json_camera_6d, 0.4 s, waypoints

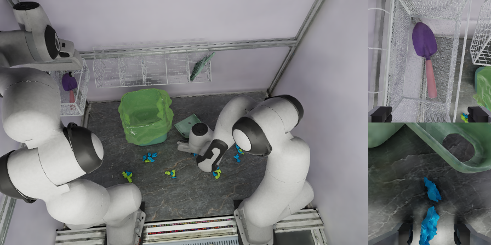R 65 166 1197, -1 49 87, 98 17 -8, 42. L -500 -192 885, -13 54 83, 97 -9 21, 75. Camera 1146, 0 -48 -88
{"right": {"position": [0.065, 0.166, 1.197], "rotation": [0.188, -0.856, 0.481, 0.982, 0.168, -0.084], "gripper": 0.042}, "left": {"position": [-0.500, -0.192, 0.885], "rotation": [-0.188, -0.836, 0.515, 0.974, -0.091, 0.208], "gripper": 0.075}}

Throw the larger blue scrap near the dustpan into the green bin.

{"right": {"position": [0.063, 0.163, 1.203], "rotation": [0.188, -0.857, 0.479, 0.982, 0.164, -0.091], "gripper": 0.037}, "left": {"position": [-0.500, -0.192, 0.885], "rotation": [-0.188, -0.836, 0.515, 0.974, -0.091, 0.207], "gripper": 0.078}}
